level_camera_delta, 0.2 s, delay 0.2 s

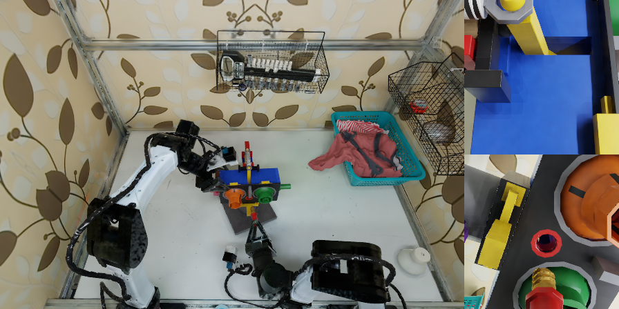R 61 761 345, -13 -2 99, -36 -93 -6, 15. L -32 691 466, 70 71 4, 5 0 -100, 65. Camera 893, -1 78 63, 100 2 0

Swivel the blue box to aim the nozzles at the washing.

R500500500500500500485 L500500500500500500498
